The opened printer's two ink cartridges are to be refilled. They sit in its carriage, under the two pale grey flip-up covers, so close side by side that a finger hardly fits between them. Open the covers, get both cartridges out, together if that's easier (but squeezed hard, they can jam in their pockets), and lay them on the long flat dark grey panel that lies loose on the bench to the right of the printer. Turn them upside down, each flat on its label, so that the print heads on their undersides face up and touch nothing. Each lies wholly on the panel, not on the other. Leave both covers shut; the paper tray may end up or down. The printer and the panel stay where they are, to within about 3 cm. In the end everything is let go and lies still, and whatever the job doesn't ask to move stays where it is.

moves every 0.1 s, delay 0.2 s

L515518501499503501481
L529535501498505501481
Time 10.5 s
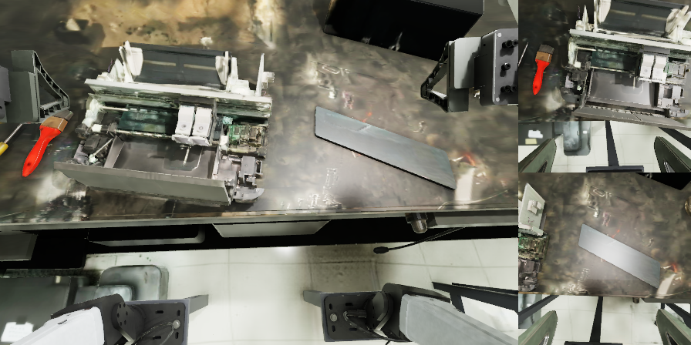C567 R568568305497588547600500506092 L435570302501589545600498502093

L538548501496506501472
L537549501496504502480
L536553504494503502472
L535557505493503502481
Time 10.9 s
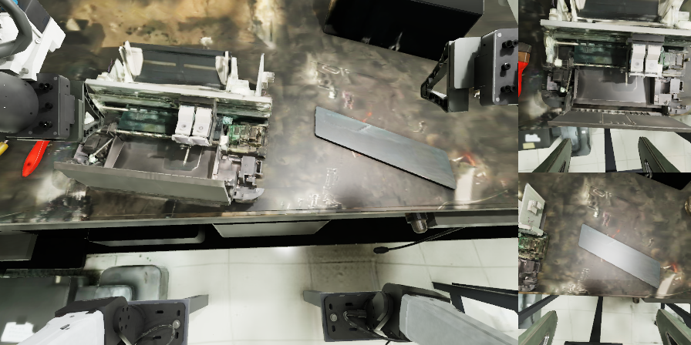C567 R568568305497588547600500506092 L447586304506591540600498492055

L529554504494502502481
L524552501494501502489
L514541498498499502495
L508532496501498501500
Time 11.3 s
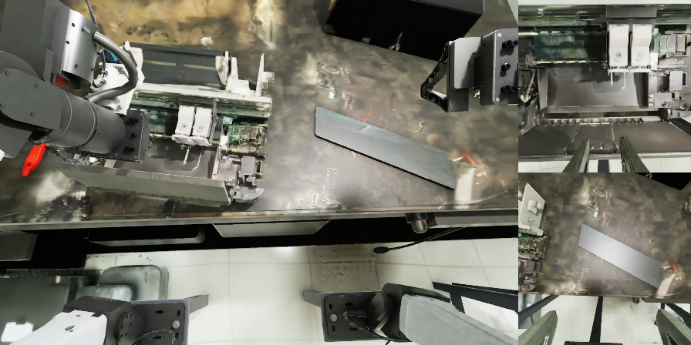C567 R568568305497588547600500506092 L459605305506594533599498485026

L502520491502498501500
L499510486
L498499482503499500500
L498495480503499500500
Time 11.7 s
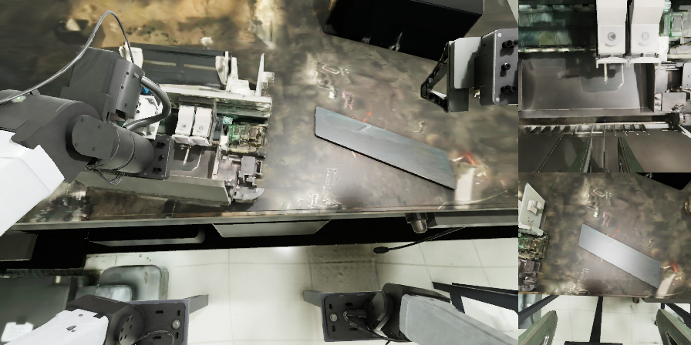C567 R568568305497588547600500506092 L461616302505595531599499486026

L497499474
L496503470
L496509468
L496513468
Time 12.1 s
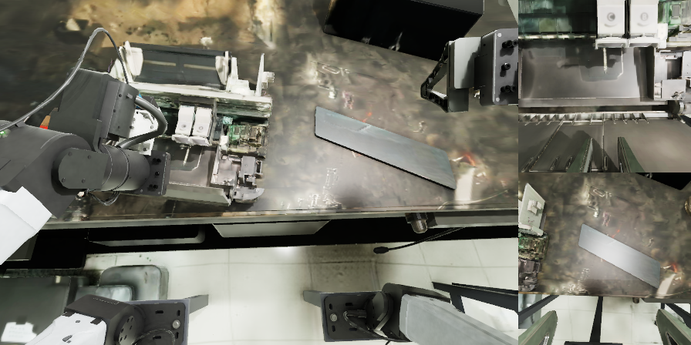C567 R568568305497588547600500506092 L460615294505594534599499486026

L496518470
L496522472501499500500
L497526477
L498528482
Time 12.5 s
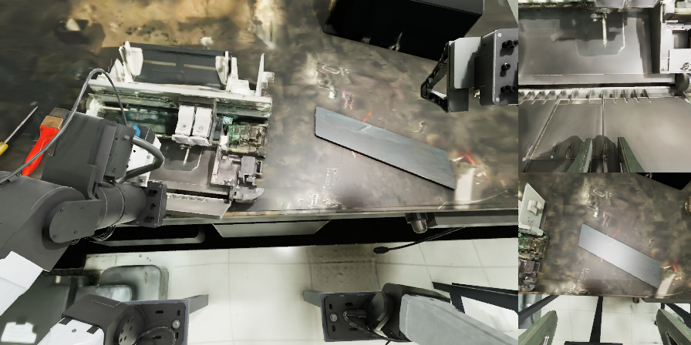C567 R568568305497588547600500506092 L459621284505594533599499486026

L498527487
L498527490
L498525494499499501500
L498523496
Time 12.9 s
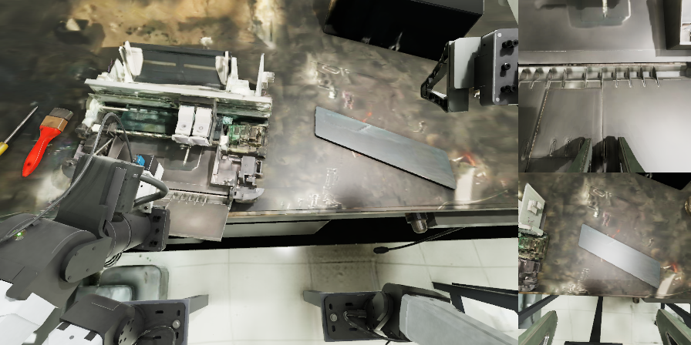C567 R568568305497588547600500506092 L458630279506594534599499487026

L498515497
L499507498
L499504498
L499504497
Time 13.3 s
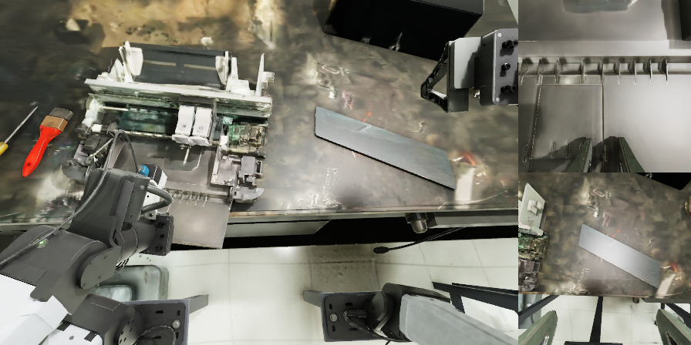C567 R568568305497588547600500506092 L458635279506593535599499487026

L499504497
L499504497
L499504497
L499504497
L499504497
L499504497
L499504497
L499504497
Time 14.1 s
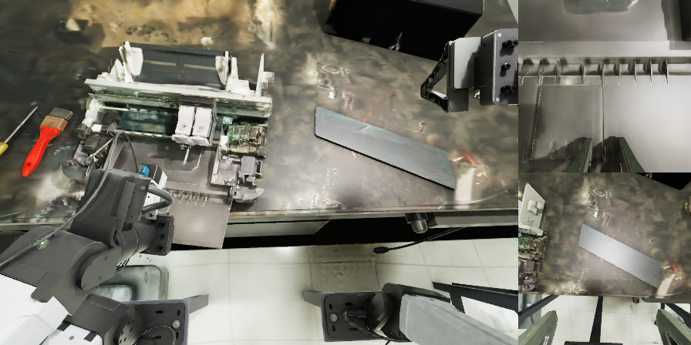C567 R568568305497588547600500506092 L458635279505593536599499487026

L499504497
L502485506503500500500
L506466515508500499500
L509467525514500498500
L512472535519500497500
L513479543523499497500
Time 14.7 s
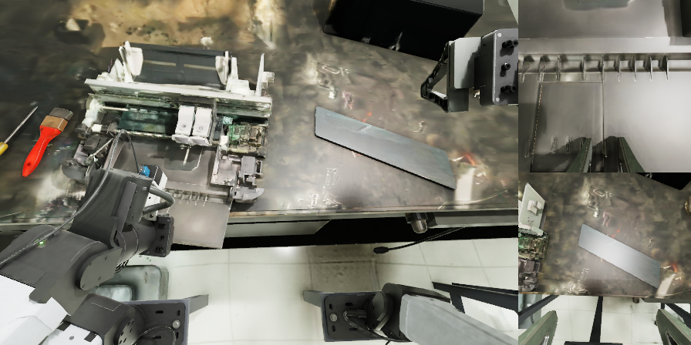C567 R568568305497588547600500506092 L459633279505593537599500487026

L513486543523499499500
L511492540522499500500
L510494538521498500500
L508494536520498500500
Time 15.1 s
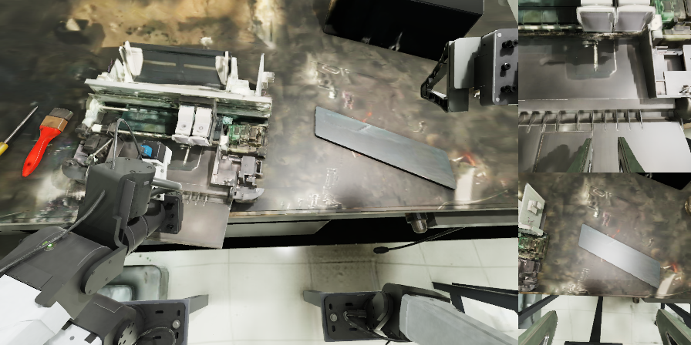C567 R568568305497588547600500506092 L465627295510578562599499486026

L507494532519498500500
L503497523513499501500
L500503517509499502500
L499505515508499502500
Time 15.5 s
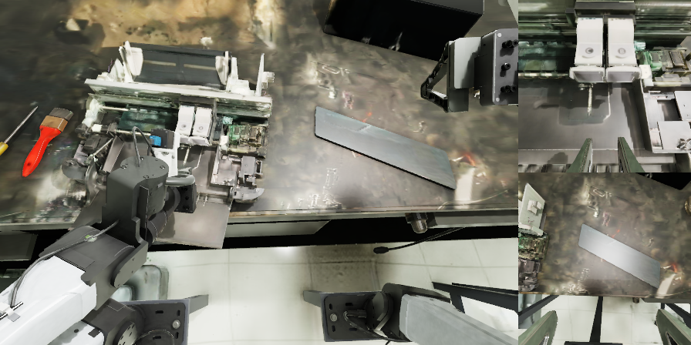C567 R568568305497588547600500506092 L468627306511562578599498488026

L498507513507499503500
L498505509505500503500
L499502509505500503500
L500500510506501502500
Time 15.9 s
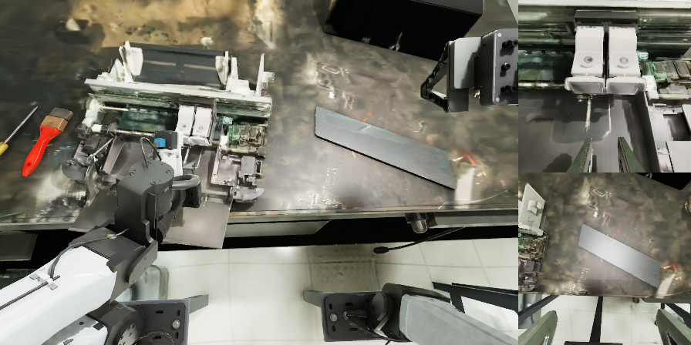C567 R568568305497588547600500506092 L469630309510556582599499488026

L501501510506501502500
L501502509505501502500
L501502509505501502500
L501500509504501502500
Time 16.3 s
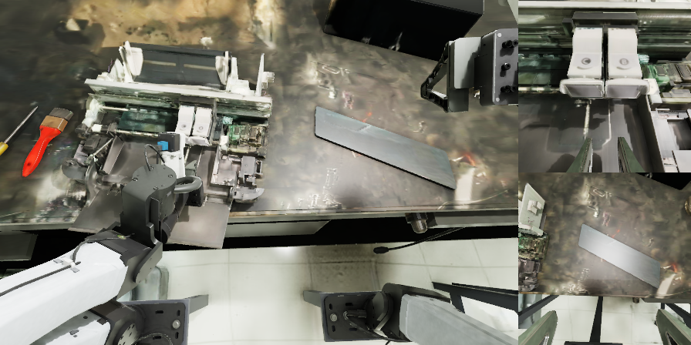C567 R568568305497588547600500506092 L469632311511551585599499488026

L500499506503500502500
L500496506503500502500
L500494506
L499494506
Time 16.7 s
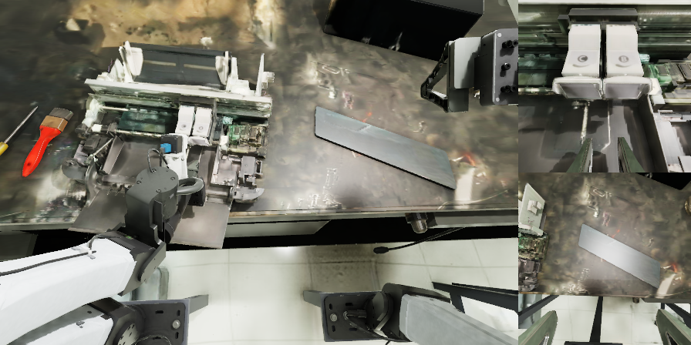C567 R568568305497588547600500506092 L469633312511550586599499488026

L500494506
L500494506
L500494505
L500494505
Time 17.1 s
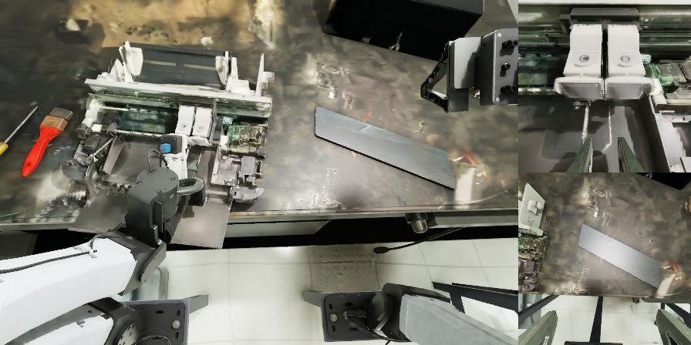C567 R568568305497588547600500506092 L469633312511550586599499488026

L500493506
L500493506
L501493506
L501493506
L500493506
L502488519506500500500
L504484532509500499500
L505488534509501499500
L506487535509501499500
L506488532508502500500
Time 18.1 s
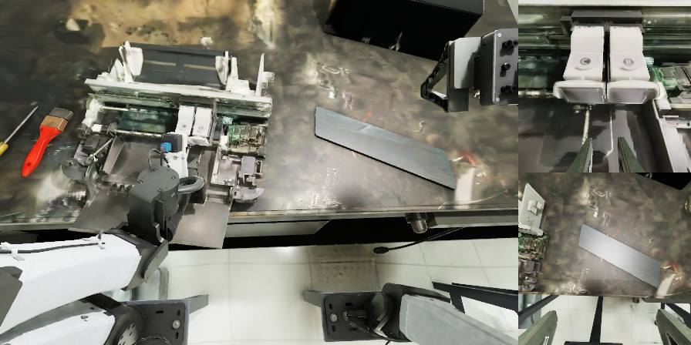C567 R568568305497588547600500506092 L469633316510546588599499490026

L507488531508502500500
L507484528508502500500
L506483524507502500500
L505474520509502499500
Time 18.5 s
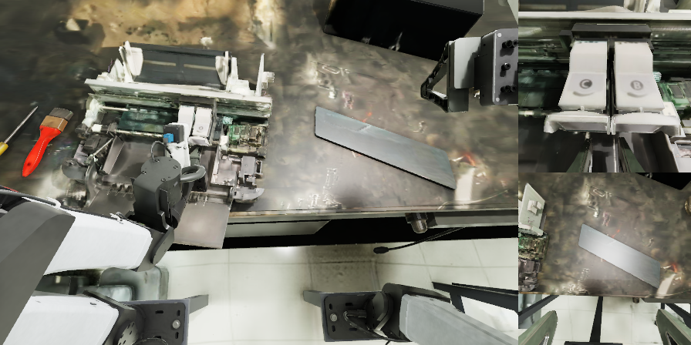C567 R568568305497588547600500506092 L470634322509543590599499490026

L505466518510502499500
L505464512510502499500
L506462507510503499500
L507450512511503498500
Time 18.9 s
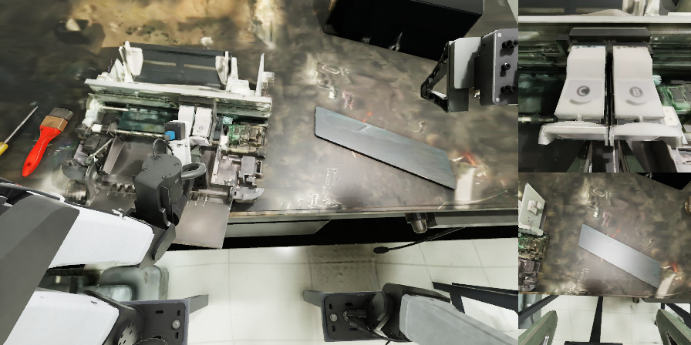C567 R568568305497588547600500506092 L470633322510543590599500489026

L508438518513502497500
L506431523511501497500
L504427528509500498500
L505434527511501497500
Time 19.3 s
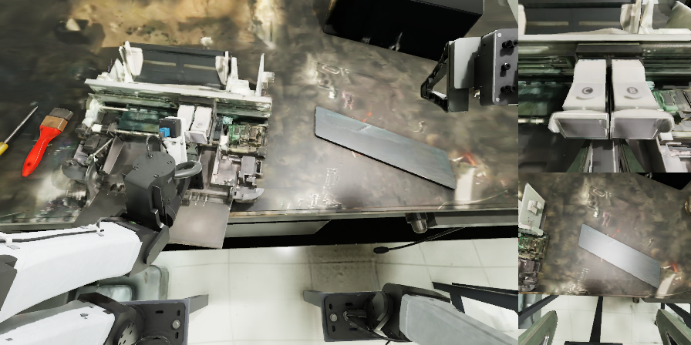C567 R568568305497588547600500506092 L469627320510544589599501489026

L504436528509501497500
L503447526502501499500
L504453527500502499500
L505453530501502498500
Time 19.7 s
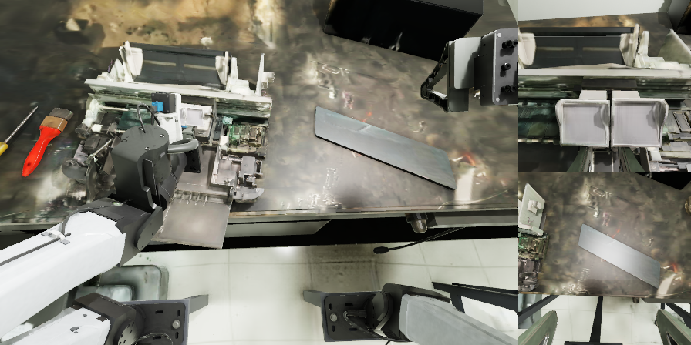C567 R568568305497588547600500506092 L469617325509548587599501490026

L503469520502502498516
L502485511502502499516
L501492506502502499508
L501497505503502499522
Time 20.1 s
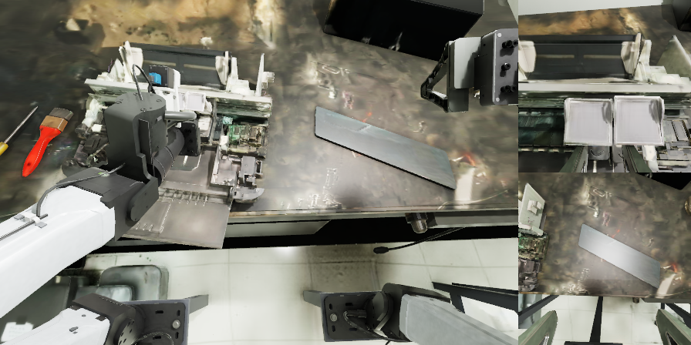C567 R568568305497588547600500506092 L470612328509551585599500489041

L500502504503501500522
L500503503502501500510
L500505502501501501522
L501503503502502500522
